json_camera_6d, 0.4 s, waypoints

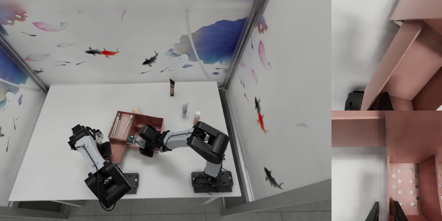R -132 205 1005, -56 34 75, 19 -83 52, 21. L -286 226 932, 19 47 86, 93 -36 -1, 0. Camera 990, -2 -52 -85
{"right": {"position": [-0.132, 0.205, 1.005], "rotation": [-0.804, -0.437, -0.403, 0.191, -0.833, 0.520], "gripper": 0.021}, "left": {"position": [-0.286, 0.226, 0.932], "rotation": [-0.312, -0.806, 0.503, 0.931, -0.365, -0.008], "gripper": 0.000}}

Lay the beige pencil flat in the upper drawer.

{"right": {"position": [-0.110, 0.170, 0.946], "rotation": [-0.773, -0.447, -0.451, 0.190, -0.840, 0.508], "gripper": 0.022}, "left": {"position": [-0.285, 0.204, 0.915], "rotation": [-0.314, -0.808, 0.499, 0.931, -0.366, -0.007], "gripper": 0.000}}
